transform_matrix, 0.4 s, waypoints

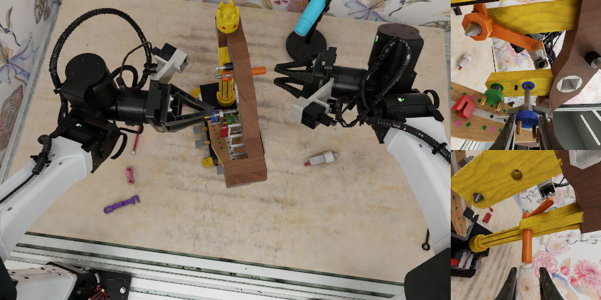R 448 -62 247, 14 97 -22, 45 13 89, 23. L 349 64 266, 4 -100 -3, -9 -4 100, 25. Camera 159 1 764, 25 4 -97, 13 -99 -1
right matrix: -0.884 0.446 0.140 0.448 0.220 0.134 0.966 -0.062 0.412 0.885 -0.217 0.247; gripper: 0.023
left matrix: 0.995 -0.086 0.043 0.349 0.040 -0.038 -0.998 0.064 0.087 0.996 -0.035 0.266; gripper: 0.025

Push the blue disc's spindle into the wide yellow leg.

right matrix: -0.884 0.447 0.135 0.447 0.215 0.133 0.967 -0.062 0.415 0.884 -0.214 0.247
left matrix: 0.996 -0.082 0.047 0.350 0.044 -0.042 -0.998 0.059 0.083 0.996 -0.038 0.267; gripper: 0.000
